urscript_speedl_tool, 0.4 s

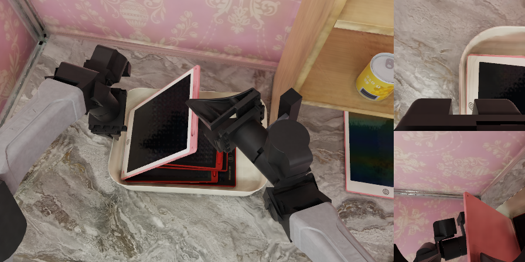R -1 533 287, -60 11 79, 16 99 -1, 57. L -189 710 316, 1 97 23, 100 0 -4, 2. Camera 775, 0 91 42, 100 -1 0

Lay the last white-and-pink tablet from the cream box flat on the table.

speedl(in_tool([-0.005, -0.003, -0.001, 0.02, -0.01, -0.01]), a=5) # right
rq_move(57) # right
speedl(in_tool([0.000, 0.000, 0.000, 0.00, 0.00, 0.00]), a=5) # left
rq_move(255) # left
